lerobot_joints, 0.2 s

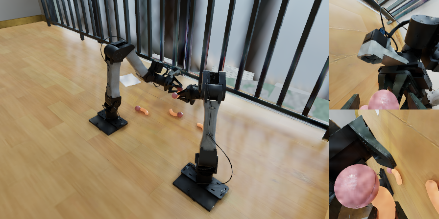R joints 34 127 88 -15 -67 39, 317 92 113, -33 89 -31, 8 -30 -95, 20. L joints -8 99 40 34 60 -39, 359 113 137, 33 -92 -22, -39 -35 85, 61. Camera -545 -564 788, 61 54 -58, 67 -75 1
{"right_j1.pos": 34.0, "right_j2.pos": 127.0, "right_j3.pos": 87.8, "right_j4.pos": -15.3, "right_j5.pos": -67.3, "right_j6.pos": 39.2, "right_grip.pos": 22, "left_j1.pos": -8.1, "left_j2.pos": 98.9, "left_j3.pos": 40.0, "left_j4.pos": 33.6, "left_j5.pos": 59.6, "left_j6.pos": -38.5, "left_grip.pos": 66}

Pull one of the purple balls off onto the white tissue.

{"right_j1.pos": 34.0, "right_j2.pos": 127.0, "right_j3.pos": 87.8, "right_j4.pos": -15.3, "right_j5.pos": -67.3, "right_j6.pos": 39.2, "right_grip.pos": 0, "left_j1.pos": -8.0, "left_j2.pos": 98.9, "left_j3.pos": 40.3, "left_j4.pos": 33.0, "left_j5.pos": 59.6, "left_j6.pos": -38.8, "left_grip.pos": 19}
